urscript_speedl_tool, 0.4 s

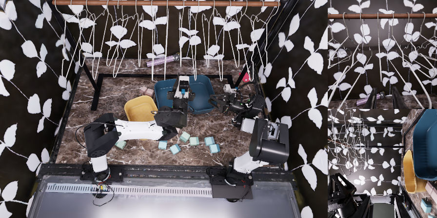R 225 746 475, -93 -1 36, -2 100 -2, 35. L 70 576 471, 7 -29 96, 100 3 -6, 22. Camera 961, 0 87 49, 100 0 0

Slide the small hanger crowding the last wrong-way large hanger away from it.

speedl(in_tool([0.000, 0.000, 0.000, 0.00, 0.00, 0.00]), a=5) # right
rq_move(159) # right
speedl(in_tool([0.046, -0.048, -0.153, -0.42, 0.00, 0.04]), a=5) # left
rq_move(194) # left
